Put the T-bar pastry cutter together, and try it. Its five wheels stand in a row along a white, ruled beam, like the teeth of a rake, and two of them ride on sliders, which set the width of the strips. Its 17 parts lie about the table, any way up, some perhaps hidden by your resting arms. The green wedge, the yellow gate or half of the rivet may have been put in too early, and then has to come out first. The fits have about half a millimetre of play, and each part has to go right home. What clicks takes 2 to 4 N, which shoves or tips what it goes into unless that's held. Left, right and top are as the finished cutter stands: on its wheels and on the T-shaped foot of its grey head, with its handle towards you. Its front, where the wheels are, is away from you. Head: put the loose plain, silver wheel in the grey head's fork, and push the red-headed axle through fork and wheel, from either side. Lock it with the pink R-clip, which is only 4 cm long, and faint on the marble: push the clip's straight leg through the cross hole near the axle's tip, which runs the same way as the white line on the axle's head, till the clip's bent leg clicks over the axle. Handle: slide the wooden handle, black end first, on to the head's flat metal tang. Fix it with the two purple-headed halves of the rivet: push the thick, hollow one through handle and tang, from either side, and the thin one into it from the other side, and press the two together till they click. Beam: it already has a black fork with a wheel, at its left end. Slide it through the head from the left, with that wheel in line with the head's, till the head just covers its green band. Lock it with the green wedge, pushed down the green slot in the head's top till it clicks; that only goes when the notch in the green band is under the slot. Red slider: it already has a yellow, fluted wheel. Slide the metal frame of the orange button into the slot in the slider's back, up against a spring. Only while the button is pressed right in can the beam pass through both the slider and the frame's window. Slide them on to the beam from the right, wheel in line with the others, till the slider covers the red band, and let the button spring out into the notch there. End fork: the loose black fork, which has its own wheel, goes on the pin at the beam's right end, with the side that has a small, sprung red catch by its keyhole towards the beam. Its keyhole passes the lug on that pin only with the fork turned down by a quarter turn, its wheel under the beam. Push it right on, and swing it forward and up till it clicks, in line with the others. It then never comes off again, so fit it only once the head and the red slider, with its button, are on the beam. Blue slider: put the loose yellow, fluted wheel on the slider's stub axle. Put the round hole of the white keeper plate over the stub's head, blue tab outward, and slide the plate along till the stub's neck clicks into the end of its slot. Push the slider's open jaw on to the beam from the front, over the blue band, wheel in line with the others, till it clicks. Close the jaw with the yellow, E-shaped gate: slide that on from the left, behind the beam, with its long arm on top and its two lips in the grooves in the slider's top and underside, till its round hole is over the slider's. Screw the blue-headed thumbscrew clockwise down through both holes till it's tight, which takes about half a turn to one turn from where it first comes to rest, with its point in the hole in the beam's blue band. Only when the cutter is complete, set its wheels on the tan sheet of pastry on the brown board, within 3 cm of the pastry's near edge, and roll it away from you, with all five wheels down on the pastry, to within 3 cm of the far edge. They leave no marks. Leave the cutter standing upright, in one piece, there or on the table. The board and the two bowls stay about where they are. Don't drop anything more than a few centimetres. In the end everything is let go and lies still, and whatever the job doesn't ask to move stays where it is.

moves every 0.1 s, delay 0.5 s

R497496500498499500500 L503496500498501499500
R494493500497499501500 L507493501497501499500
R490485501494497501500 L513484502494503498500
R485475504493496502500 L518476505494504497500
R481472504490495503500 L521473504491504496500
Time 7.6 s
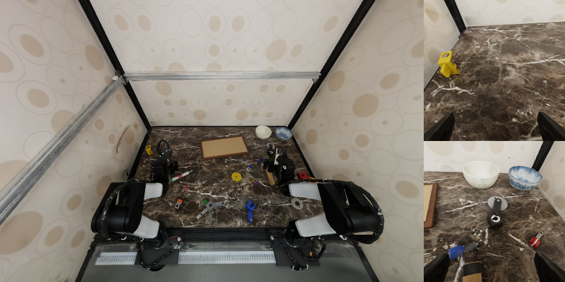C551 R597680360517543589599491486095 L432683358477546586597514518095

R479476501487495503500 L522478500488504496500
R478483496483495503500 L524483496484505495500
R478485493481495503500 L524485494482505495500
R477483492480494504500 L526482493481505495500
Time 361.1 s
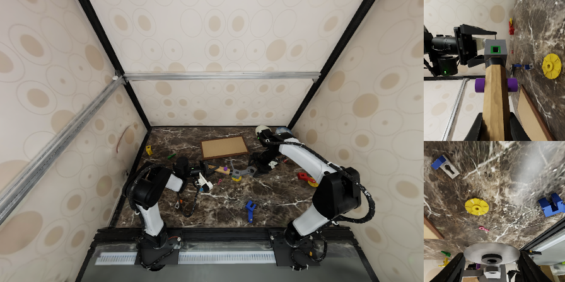C551 R554668333464593491521499402060 L511666337598505519495600500028

R508503504500495498500
R507503504499497500500
R507504504498502500500
R510505505498505497500
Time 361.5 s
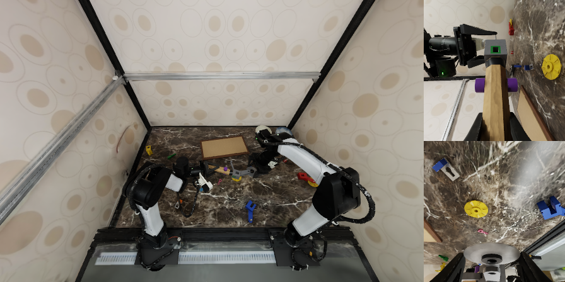C551 R554668332468594491525500403060 L511666337598505518495600500028

R510506504499505494500
R510507504499505491500 L499502499
R510507504500504491500 L499502499
R511507505500504491500 L499502499
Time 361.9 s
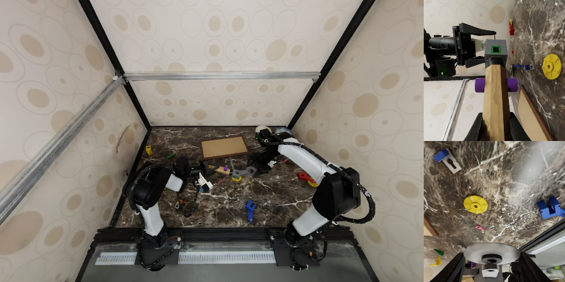C551 R553667332464593490529501404060 L511665337598505518495600500028

R511507505500503492500 L500502499
R511507505500503492500 L500502499
R511507505501502492500 L500502499
R511507505501502492500 L500502499
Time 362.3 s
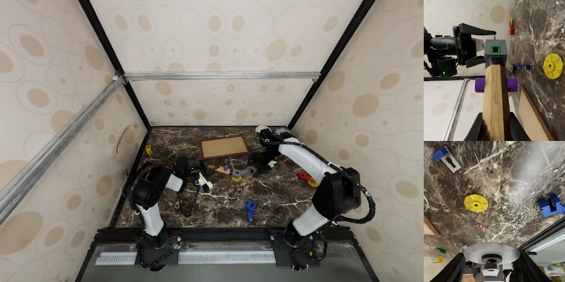C551 R553667332463592490527501404060 L511665337598504518495600500028

R511507505501502492500 L500502499
R511507505501502492500
R511507505501502492500
R511507505501502492500
R511507504501502492500
R510506504500502493500
R510506503500501493500
R510506503500501494500
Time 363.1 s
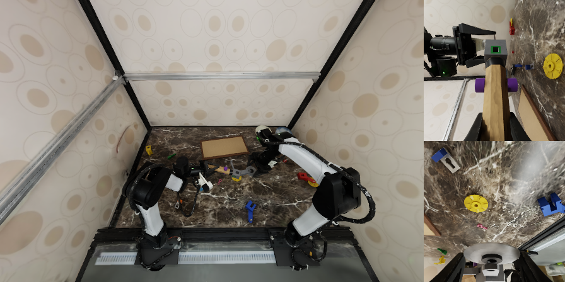C551 R553667332463592490526500403060 L511665337598504518495600500028

R510506503500501494500
R510506503500501494500
R510505503500501494500
R510506503500501494500
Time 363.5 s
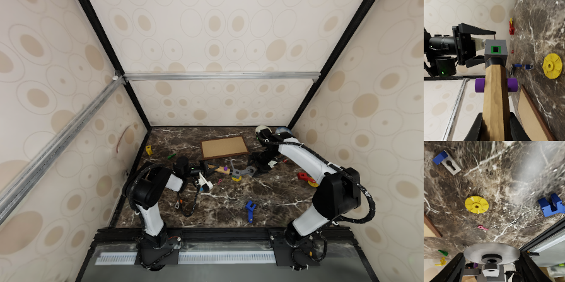C551 R553667332464593491525500403060 L511665337598505519495600500028

R510505503500501494500
R510505503500501494500
R510505503500501494500
R510505503501499494500
R510504504501498494500
R508503503501499497500
R507502503500500500500 L500498501
R506501502501502499500 L500497501
R506502502501505498500 L500497501
R506501501502506495500 L500497501
R506500501504506492500 L500496501
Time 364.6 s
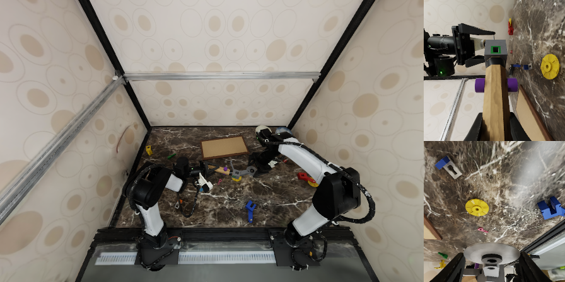C551 R554667333466594491526500403060 L511666337598506519494600498028

R506497501506503490500 L501495501
R506496500506500489500 L501495501
R506496500505497491500 L501495501
R507496501504495493500 L501495501
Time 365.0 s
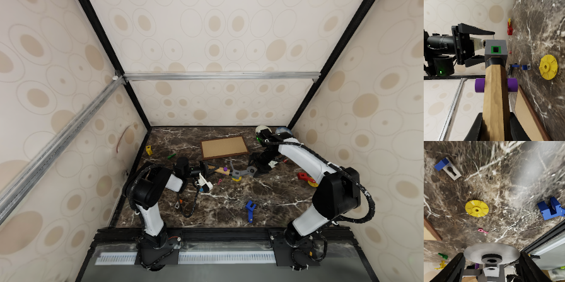C551 R554668333466594491523499403060 L510667337598506519494600497028

R507495502503494497500 L501495501
R506494502502493499500 L500495501
R505494503501494502500 L500495501
R504495503500496504500 L500495501
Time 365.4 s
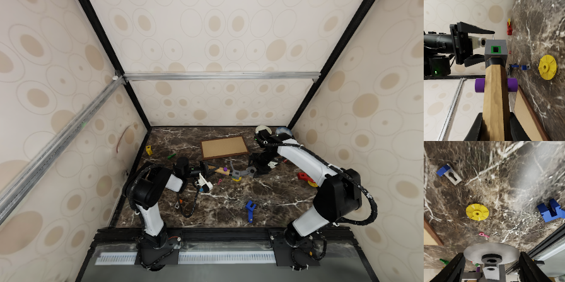C551 R555668332473596494522501403060 L510667337598506519494600497028

R504497503500500504500 L501495501
R503498503500503502500 L501496501
R502499502501503500500 L500497501
R503500501501503498500 L500497501
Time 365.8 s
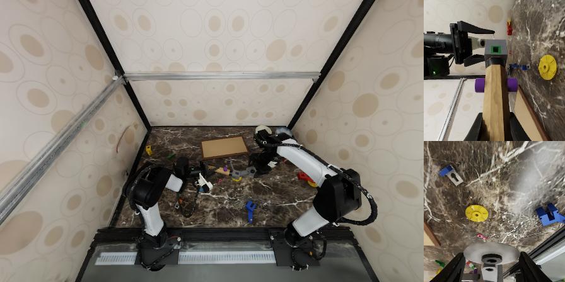C551 R555668332474596494527502404060 L510667337598506519494600497028

R503500501501502498500 L500497501
R503500502502502498500 L501497500
R503499502 L501497501
R503499502 L501497501
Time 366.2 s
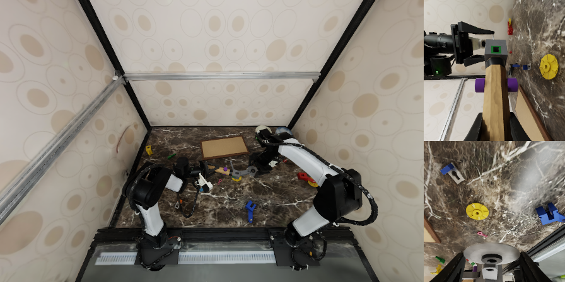C551 R555667332472596494527502404060 L510667337598506519494600498028

R503499501 L500497501
R503499501 L500497501
R503499501 L500497501
R503499501 L501497501
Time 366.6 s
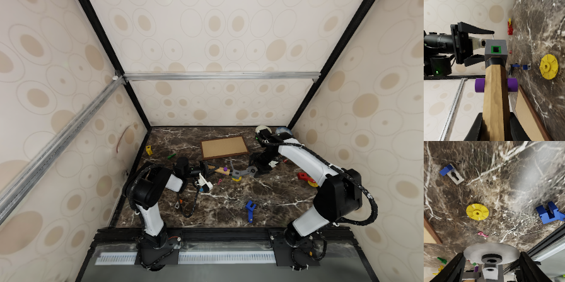C551 R555667333472596494525501403060 L510667337598506519494600498028

R503499501 L501497500
R503499501 L501497500
R503499501 L500497501
R502499501 L500497501
L500497501
L501497500
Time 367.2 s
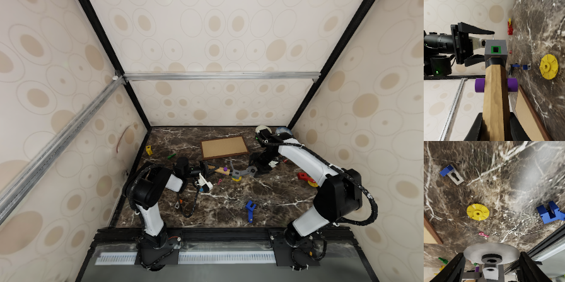C551 R555668333472596495524502403060 L510667337598506519494600498028

L501497500
R508501502500500501500 L501497501
R514502504 L500497501
R517503505500499502500 L500497501
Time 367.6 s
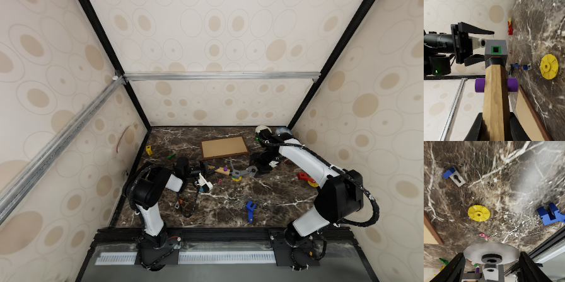C551 R556667333473596496524503403060 L510667337598506519494600498028

R516502505 L500497501
R511504503499498503500 L501497500
R508504502499498505500 L501497501
R505505500498498505500 L501497500
R500504500498498504500 L500497501
R493502499499498503500 L500497501
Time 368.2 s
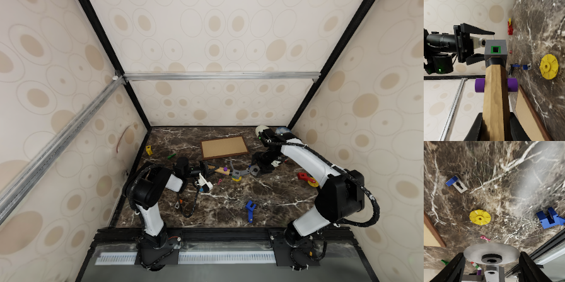C551 R561668334473596497523503403060 L510667337598506519494600498028

R490502499499499503500 L500497501
R492502499 L501497501
R493502499 L501497500
R495502499 L501497501
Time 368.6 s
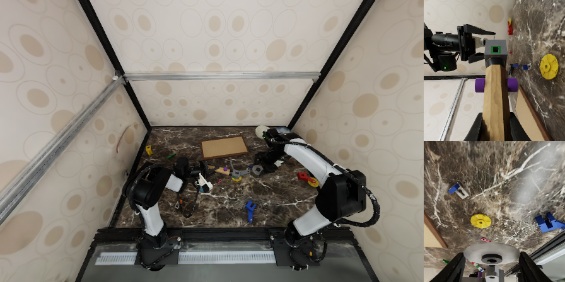C551 R563668335471596496523503403060 L510667337598506519494600498028

R496502499 L500497501
R496502499 L500497501
R496502498 L501497501
R496502498 L501497500
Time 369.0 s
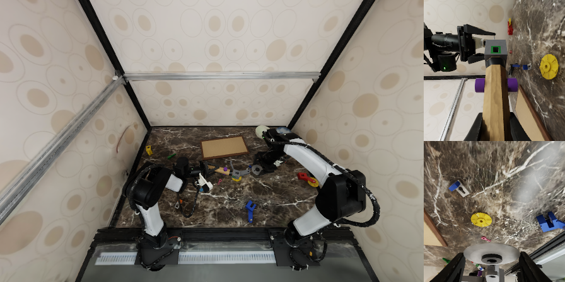C551 R562668335470595497524504403060 L510667337598506519494600498028

R496502498 L501497501
R496502499 L500497501
R496502499 L500497501
R496502499 L500497501
R497502499 L501497500
R497502499 L501497500
R497502499 L501497500
R497502499 L500497501
R498502499 L500497501
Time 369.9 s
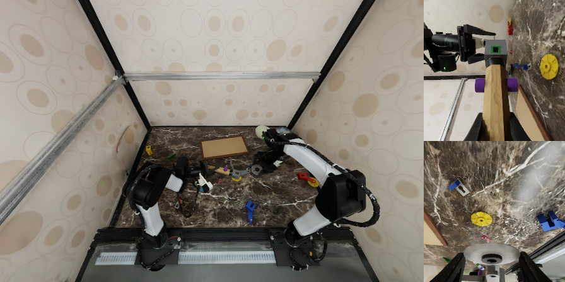C551 R561668335470595497524504403060 L510667337598506519494600498028

R498502499 L500497501
R498502499 L501497500
R498502499 L501497500
R498502499 L501497500
R498502499 L500497501
R499502499 L500497501
R499502499 L500497501
R500503499 L501497501
R500503500 L501497501
R497503499498500500500 L501497501
R494504499497500500500 L500497501
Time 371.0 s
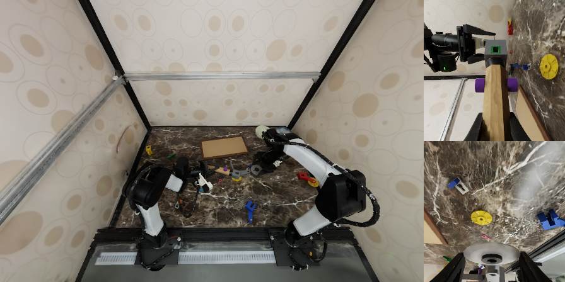C551 R561668335468595496524504403060 L510667337598506519494600498028

R494504499496500501500 L500497501
R496504499497500500500 L500497501
R498502500 L501497500
L501498500
L500498501
L500498501
hold
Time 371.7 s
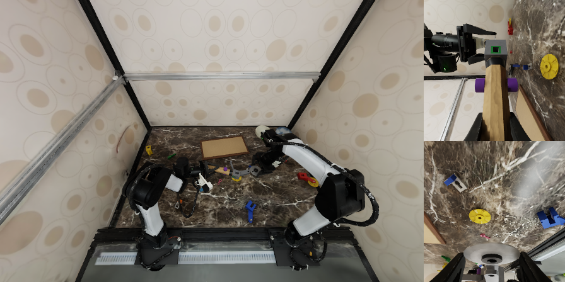C551 R559669334468595494524502403060 L511666337598506519495600499028

L501498500
L500498501
L500498501
L500498501
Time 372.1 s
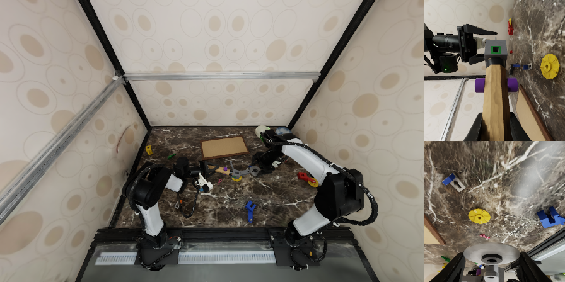C551 R559669334468595494524502403060 L511666337598505519495600499028

L501498500
hold
hold
hold
hold
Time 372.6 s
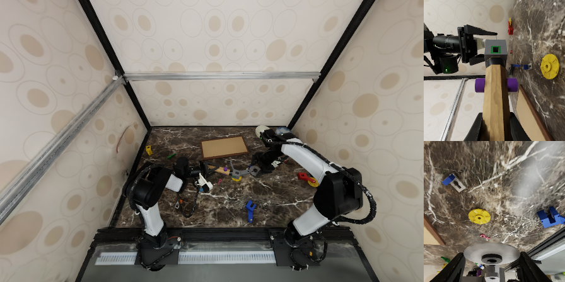C551 R559669334468595494524501403060 L511666337598505519495600499028

R497500500
R495498499
R496499500
R498499500
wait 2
R498500500
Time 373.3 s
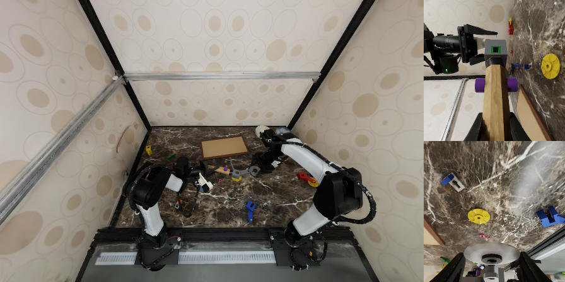C551 R558669334468595493524501403060 L511666337598505519495600499028

R495499499
R494499499
R494499499
R494499500
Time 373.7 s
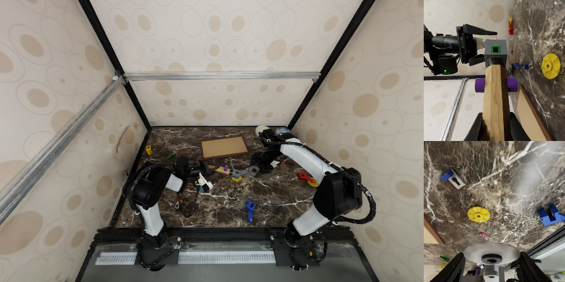C551 R558669334468595493524501403060 L511666337598505519495600499028

R495499501
R497499502
R499500502
hold
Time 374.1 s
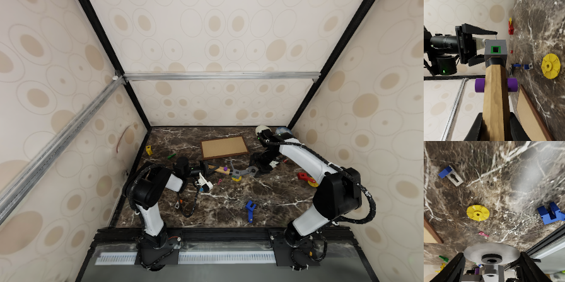C551 R556669333468595493525501403060 L511666337598505519495600499028

hold
hold
hold
hold
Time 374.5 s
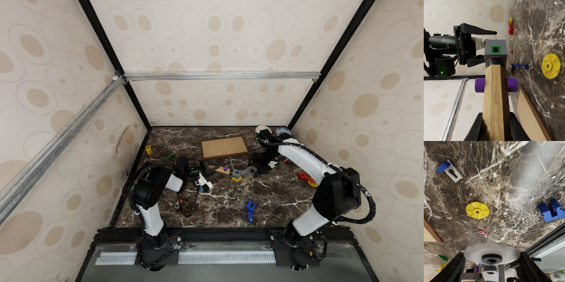C551 R555668333468595493524501403060 L511666337598505519495600499028

hold
hold
R499500501
R498500501
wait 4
R498500500
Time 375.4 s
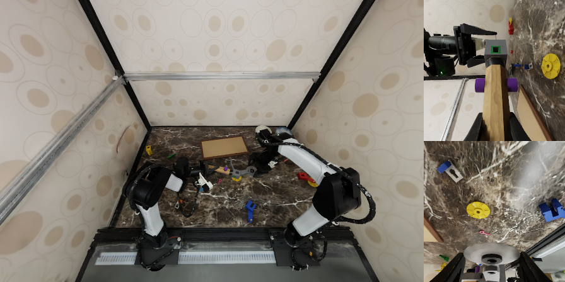C551 R554668333468594493524501403060 L511666337598505519495600499028

R496500500
R497500500
R497499500
R497499500
R497499500
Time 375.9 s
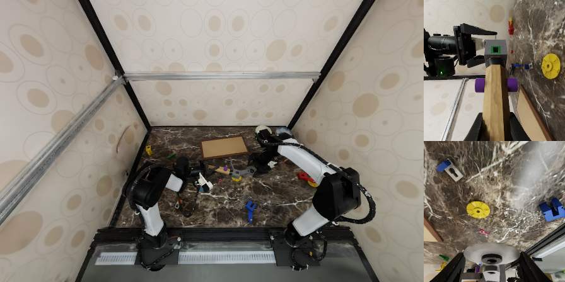C551 R554668333468595493524501403060 L511666337598505519495600499028

R497499500
R497499500
R497499500
R497499500
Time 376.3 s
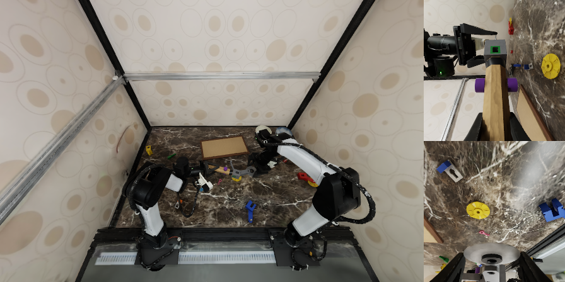C551 R554668333469595493524501403060 L511666337598505519495600499028

R498499500
R498499500
R498499500
R498499500
R498499500
R497500501499500501500
R497500501498500501500
R498500501
R502501500
R505501499
R506502498
R506502498
R506502498
R506502498
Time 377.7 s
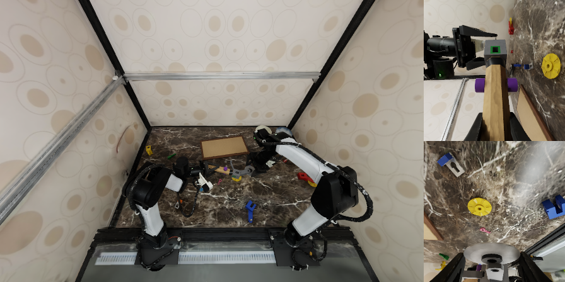C551 R552668334467594493524501403060 L511666337598505519495600499028

R506502498
R506502499
R506502498
R505502498
R505502498
R505502498
R508501498
R511501498
R511501497
R511501497
R509501497
R508501497
R508501497
R508501497
R508501497
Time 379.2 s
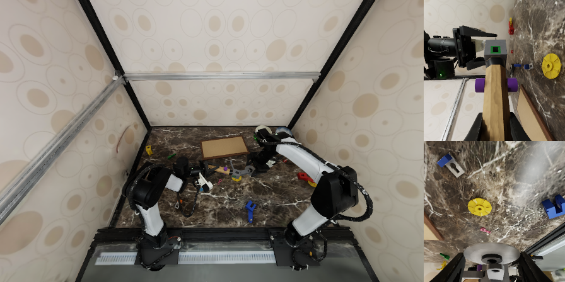C551 R552668334467594492524501403060 L511666337598505519495600500028

R507501497
R506501497
R504501497
R503501497
R503501497
R503501497
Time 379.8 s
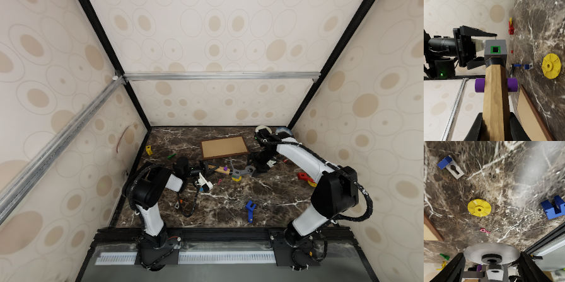C551 R553668334467594492524500403060 L511666337598505519495600500028

R503500498
R503500497
R503500498
R503500497
R503500497
R503501497
R503500498
R502500498
R501500498
R501500498
R501500498
R501500498
R501500498
R501500498
hold
R501500499
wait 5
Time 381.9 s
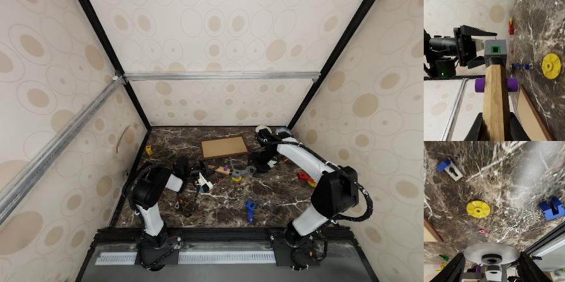C551 R554668333468594491524499403060 L511666337598505519495600499028

R496499500502500500500
R494498500
R495498500
R495497501503500501500
R496497502503500501500
R496497502503500501500
R496497503503500501500
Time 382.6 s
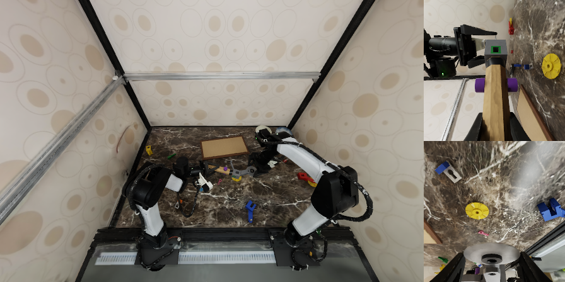C551 R554669333469595491524498403060 L511666337598505519495600499028

R496497503503500501500
R496497503503500501500
R496497503503499501500
R497497503503499501500
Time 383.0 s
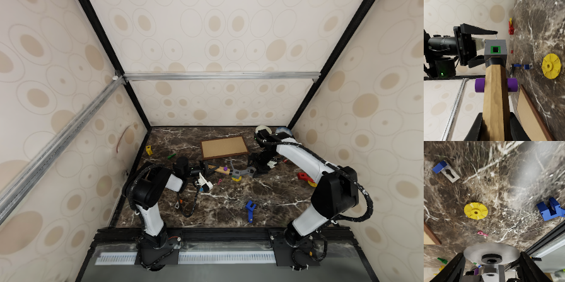C551 R554669332470595491523498403060 L511666337598505519495600499028

R496497503503499502500
R496497503503499502500
R496497503503499502500
R497497503503499501500
R499497503502500501500
R501498502
R501498502
R501498502
R500498502
R500498502
R500498502
R500498502
R500499502
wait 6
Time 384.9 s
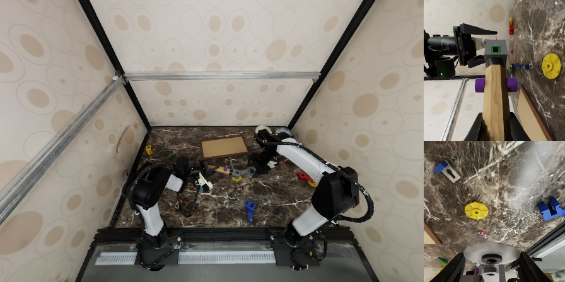C551 R554668333470595492523499403060 L511666337598505519495600499028

hold
hold
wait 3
R498500498
R496500497
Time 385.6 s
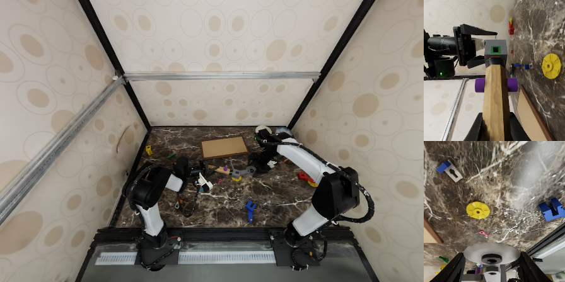C551 R554668333469595493524500403060 L511666337598505519495600499028

R496500497
R497500498
R498500498
R497500498
R497500498
R497500499
R497500499
R497500499
R497500499
R497500499
R497500499
R498500499
R498500499
R498500499
R498499500
R497499500
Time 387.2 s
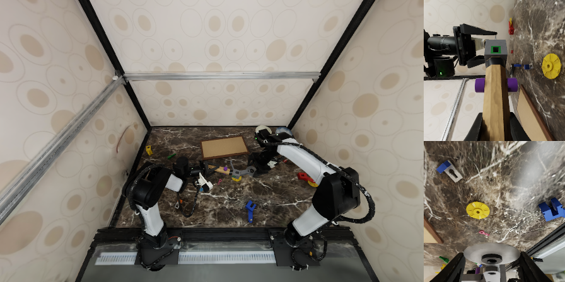C551 R554668333469595493523500403060 L511666337598505519495600499028

R497499500
R497499500
R497499500
R497499500
R497499500
R497499500
R498499500
R498499500
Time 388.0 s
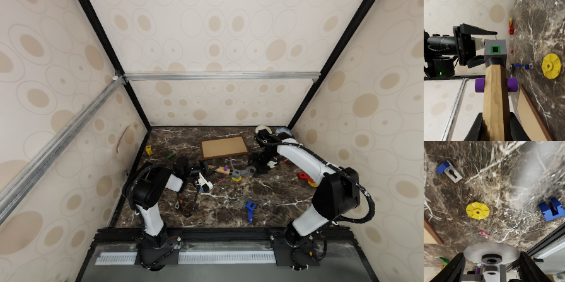C551 R554668333470595493523500403060 L511666337598505519495600499028

R498499500
R498499500
R498499500
R498499500
R498499500
R498499500
R498499500
R498499500
R498499500
R498499500
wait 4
R498500500
R497499500
R497499500
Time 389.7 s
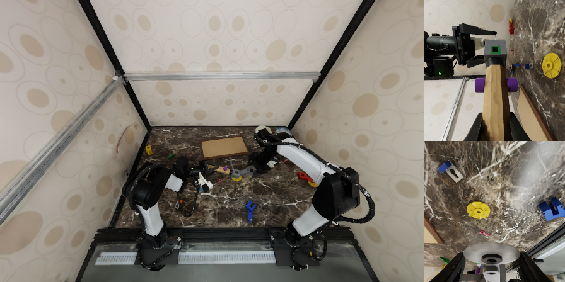C551 R554668333470595493523500403060 L510666337598505519495600500028

R497500500
R497501500
R497501501
R497501501
R497501501
R497501501
R497501501
